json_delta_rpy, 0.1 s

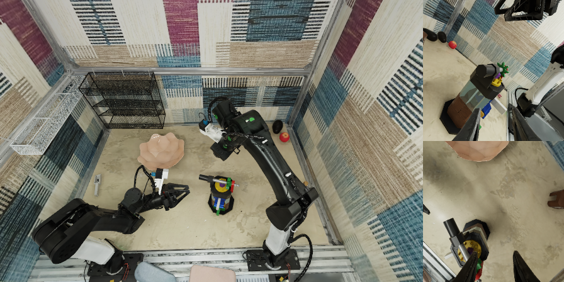R 310 -108 306, 33 25 -91, 75 -65 10, 40. L 214 27 186, 27 -96 10, -78 -16 61, 35. Camera -132 -73 893, 64 -1 -77, -3 -100 -1

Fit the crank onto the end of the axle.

{"right": {"position": {"x": 1.7, "y": -9.0, "z": -13.4}, "rotation": {"roll": -1.3, "pitch": 1.1, "yaw": -7.2}, "grip": 0.43}, "left": {"grip": 0.37}}
